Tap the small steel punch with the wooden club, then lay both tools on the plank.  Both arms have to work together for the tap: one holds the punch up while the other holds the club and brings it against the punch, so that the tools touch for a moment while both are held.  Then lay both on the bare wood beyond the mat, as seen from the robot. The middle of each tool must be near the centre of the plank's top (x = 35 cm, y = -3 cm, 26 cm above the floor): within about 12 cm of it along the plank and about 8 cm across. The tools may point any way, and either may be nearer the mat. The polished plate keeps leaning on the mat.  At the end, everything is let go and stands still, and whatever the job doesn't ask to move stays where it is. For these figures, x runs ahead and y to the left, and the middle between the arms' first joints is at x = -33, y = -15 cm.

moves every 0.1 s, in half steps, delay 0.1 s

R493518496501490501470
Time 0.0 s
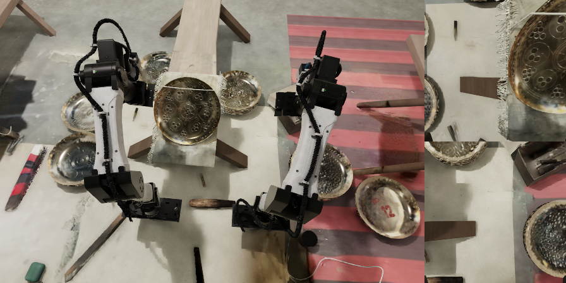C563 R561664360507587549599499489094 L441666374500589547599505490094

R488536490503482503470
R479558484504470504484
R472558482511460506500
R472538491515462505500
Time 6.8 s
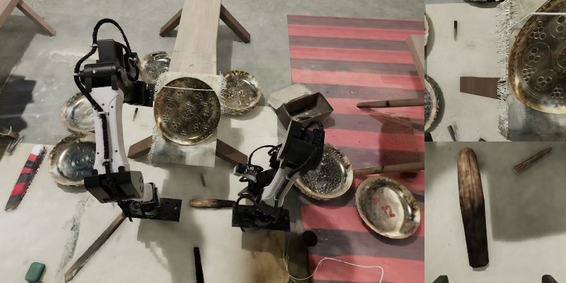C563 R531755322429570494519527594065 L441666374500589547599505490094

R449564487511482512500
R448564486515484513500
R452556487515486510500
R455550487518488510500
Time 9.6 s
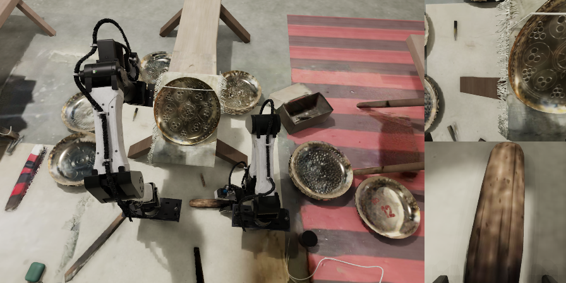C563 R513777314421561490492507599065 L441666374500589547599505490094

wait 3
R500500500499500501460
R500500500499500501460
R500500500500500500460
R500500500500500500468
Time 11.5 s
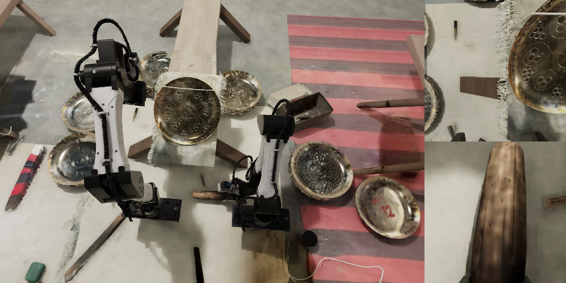C563 R517771321422563498500504600033 L441666374500589547599505490047

R544456503482506487490
R547454503481508488490
R549448503481510488490
R552446512486512488490
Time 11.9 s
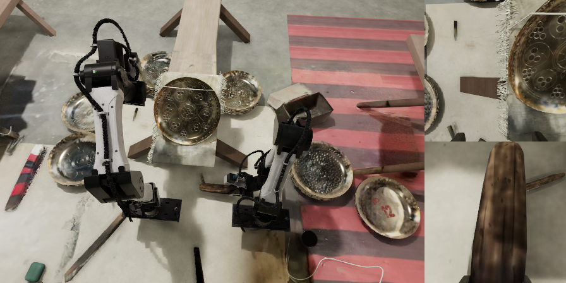C563 R524763324425567501509508599033 L441666374500589547599505490047

R555438517489510488490
R555434509486510491490
R556426507485512490490
R541444500486508494490
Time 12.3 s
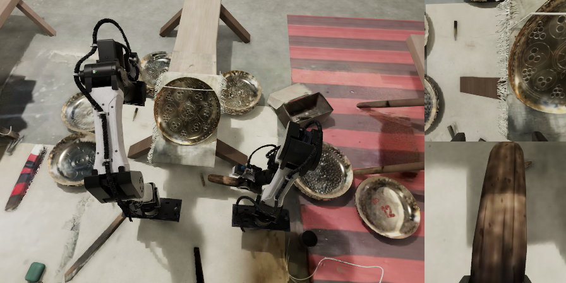C563 R534753330430571509521509597033 L441666374500589547599505490047

R537440498487506495490 L504504496
R538434500486508497490 L509508492
R549420511492512494490 L513510488
R542432513495508494490 L512504489504500502500
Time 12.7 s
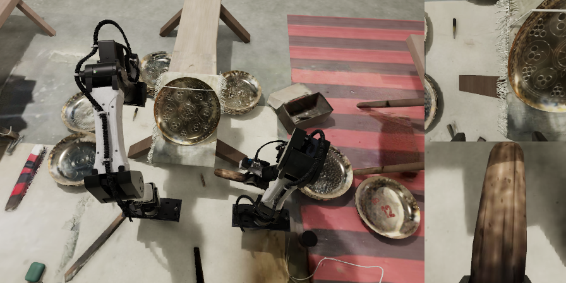C563 R540745332432572511527511596033 L442669373501590544599504489047

R535430508492508497490 L519502485508500500500
R531426507492508500490 L520508481510500502500
R539412518493512498490 L528514477510500502500
R533424515497510497490 L519506485510498502500
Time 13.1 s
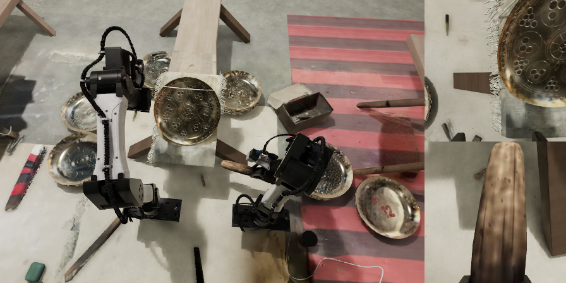C563 R545736336433573515533511594033 L446671369502589545599504487047

R526422516497510500490 L523510484513496502500
R521418519494512503490 L528516480513496502500
R524406532498516504490 L538526470513498502500
R522418529500514503490 L523512481513496502500
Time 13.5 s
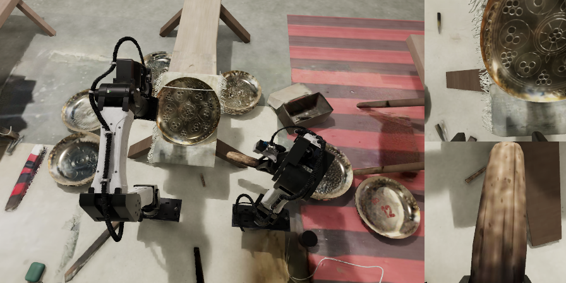C563 R548729340434573518537511592033 L451675365503588547599504485047

R512416530500516506490 L525516480516494502500
R505412534500516508490 L530522477516492502500
R507398548505518509490 L545536463514496500500
R504412540505516509490 L528520477514492500500
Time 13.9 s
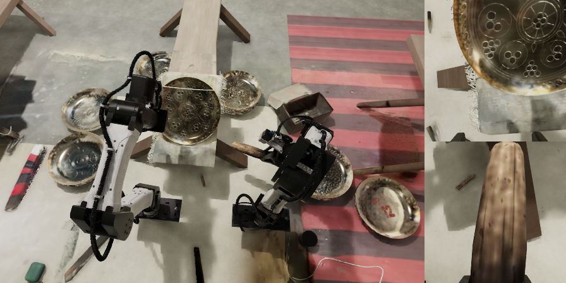C563 R552720345435573522542510590033 L457680359504587549598506482047

R494412541507516510490 L523518484516488499500
R487410545505514511490 L526522484516488499500
R485400558510516510490 L536532474516492499500
R489412549510514507490 L522520482516488499500
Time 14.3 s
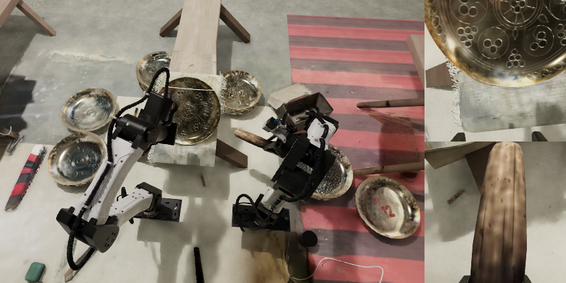C563 R552709354434570529548509587033 L466687352506585552597507478047

R483416549510514510490 L516516488517486498500
R477416554510514510490 L519518488517486498500
R474404568512516510490 L526526478517488498500
R480416557512514507490 L517518486514488498500
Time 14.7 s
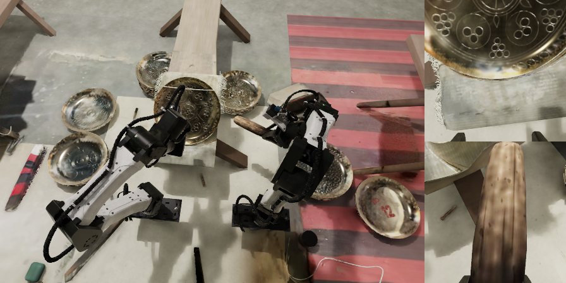C563 R549702361433567532551510585033 L471692346507583555597508476047

R480420563515514508490 L513518491516484496500
R476422571518514505490 L514520489517484495500
R469414587524514505490 L525528477519490496500
R479422577524512502490 L516518488517488495500
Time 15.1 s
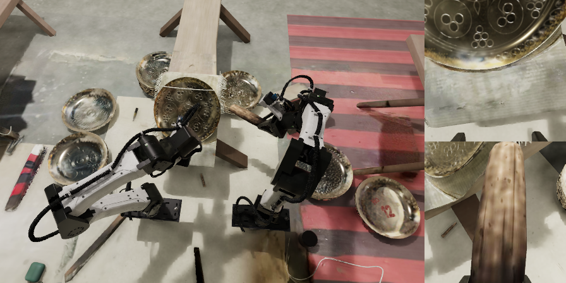C563 R544697366433565535555513583033 L475696342507582557597508476047

R476424580525514504490 L514520489519484494500
R472424584525514504490 L519526488519484494500
R460418595528512504490 L528538477520490495500
R472422584528510504490 L519528488517488495500
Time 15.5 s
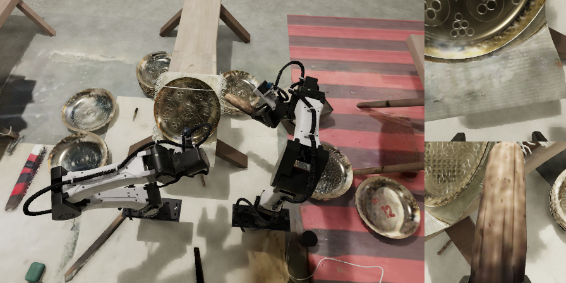C563 R537691375432563538558513581033 L481702336510579561596508474047

R473424588530512502490 L520530489519486494500
R469428592527514502490 L525534485520488492500
R457424603530512502490 L532546476523494492500
R470428591530510500490 L523536487519492494500
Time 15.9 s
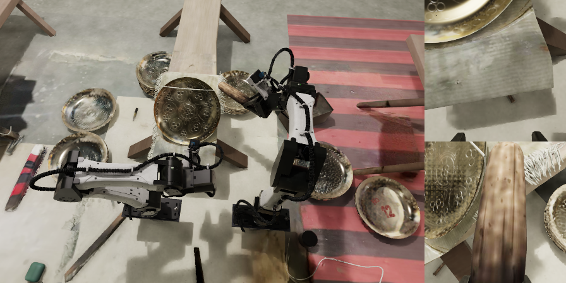C563 R529687383431560541559514579033 L486710330511576564596509474047

R473428594531514498490 L523534489520490489500
R470428597531516498490 L527536488523492487500
R457424606534514498490 L533550480524496491500
R467426594534512498490 L523538489522496491500
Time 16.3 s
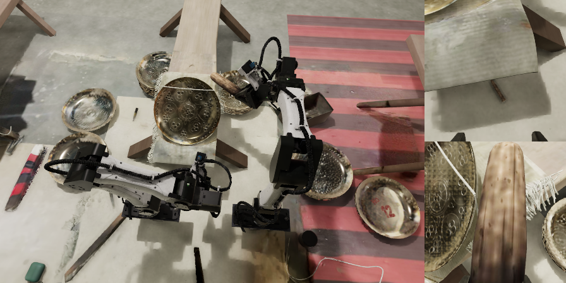C563 R523686390431558543561514578033 L490717326512573568596509474047

R469424595537514498490 L524538494520494487500
R466422598538516500490 L526542492523496484500
R453416607541516500490 L529558490524500488500
R463416595538514500490 L520544495522500491500
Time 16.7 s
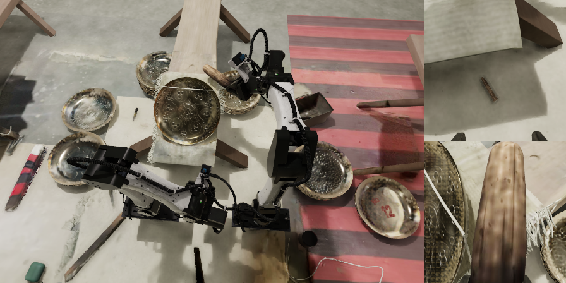C563 R514685400432557546563513577033 L495729322512567573596510474047

R464414596540516501490 L521542499522500485500
R463412601541518503490 L521546499523500484500
R451408609544518503490 L516564499524502488500
R459410593541514503490 L511546503520502489500
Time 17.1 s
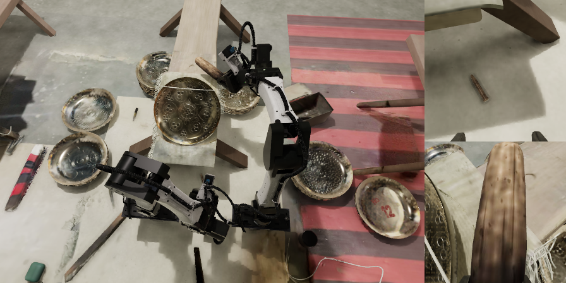C563 R506685408433556549565511576033 L497739320515562577596509474047

R459408593542516504490 L512536507520500487500
R459404599544518506490 L510534510520502487500
R447402607547518506490 L502546511523502489500
R456404593544516506490 L500532511520502492500
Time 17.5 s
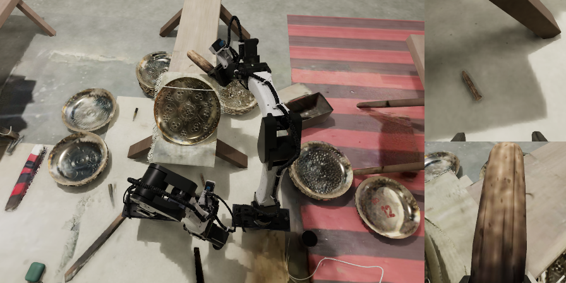C563 R497685416434554552566509574033 L499748319517558580596507474047

R456402593542516507490 L500526514519502491500
R456398596544518508490 L500524514519502491500
R450394602546518509490 L494528517520502495500
R456400588544518508490 L492522515519502496500
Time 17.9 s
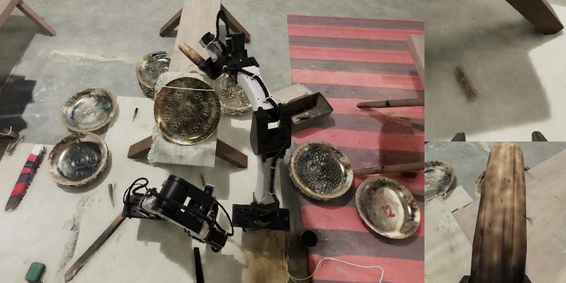C563 R489684425435552555568507573033 L499755320518554582597505475047

R462402579542516510490 L495516515517502495500
R472398576542516510490 L498512516517502495500
R479392574542516510490 L495510515517502498500
R481392567542516510490 L497506514516502499500
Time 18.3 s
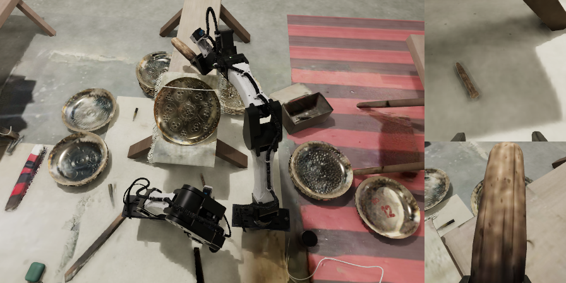C563 R482685431436551557569505572033 L498760321518552584597504476047

R484394559542516510490 L500502511514504498500
R484398553539514510490 L500500511516504499500
R487400553539514510490 L498498513516502499500
R488398555539514510490 L497498514516502502500
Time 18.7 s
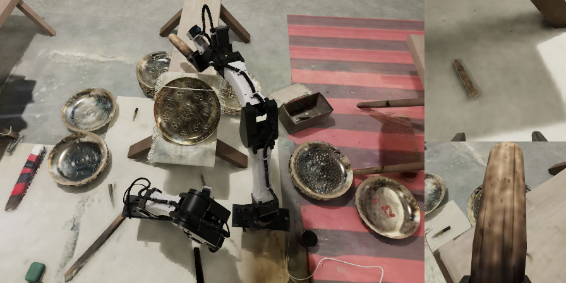C563 R479685433436550559570504572033 L498762321519551584597502476047

R490398553539514510490 L497496514516502502500
R490398551539514510490 L494496514516502502500
R493400545538512508490 L494492514516502502500
R497400541536512510490 L494488514514502503500
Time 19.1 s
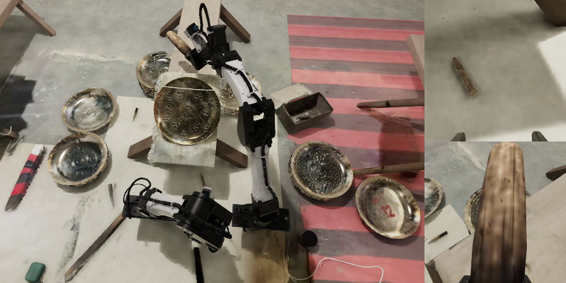C563 R477684436437549560570503571033 L498764321519550584597502477047

R502400540536512510490 L495486513514504503500
R503402538536512510490 L495486513514504503500
R502402537536512510490 L494486514515504505500
R503402538536512510490 L493488512514502506500
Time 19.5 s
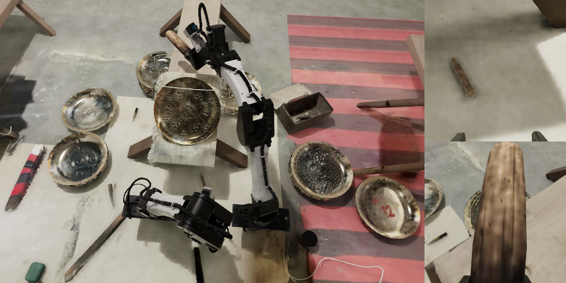C563 R477684436437548561571503571033 L498764321520549585597501476047

R502406534534510510490 L493490510511502506500
R499418528531506509490 L493492507505500506500
R497442520522504506490 L493496504504500504500
R498464513515502505490 L494498503
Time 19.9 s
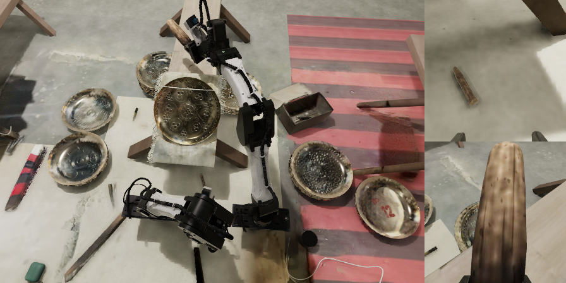C563 R477676440439541567573498568033 L498763322521545587597503475047

R498476507511500503490 L496500501
R498482504508500503490
R499488501
R499496499
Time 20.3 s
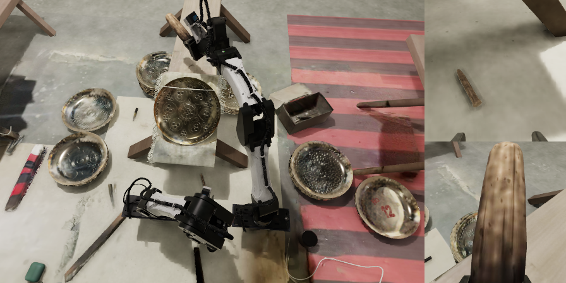C563 R477673442438535570574495567033 L497762323520545587597504476047

hold
R500502497
R502504496
R502504496
R502504496
R500504497
R500504497
R500502497
R500502497
hold
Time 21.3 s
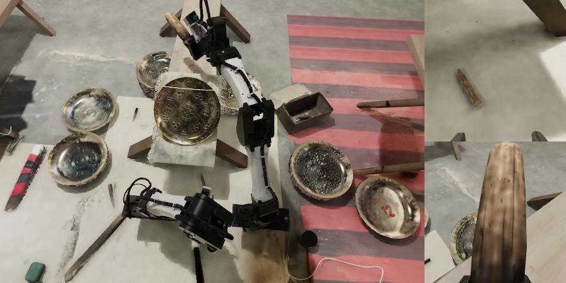C563 R477673442438535570574495567033 L497762323520545587597504476047

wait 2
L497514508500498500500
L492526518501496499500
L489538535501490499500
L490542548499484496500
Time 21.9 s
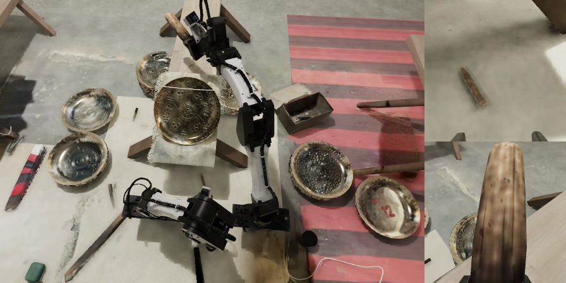C563 R477673442438535570574495567033 L495766325517544588597507478047

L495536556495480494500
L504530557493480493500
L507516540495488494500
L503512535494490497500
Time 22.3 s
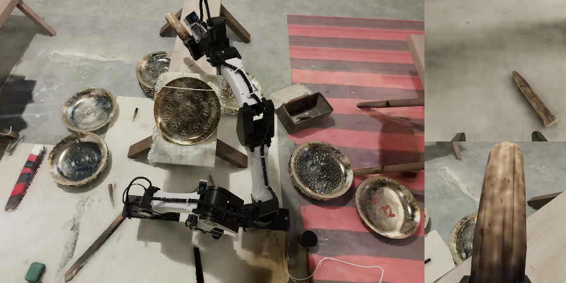C563 R477673442438535570574495567033 L493771334504546588600505493047

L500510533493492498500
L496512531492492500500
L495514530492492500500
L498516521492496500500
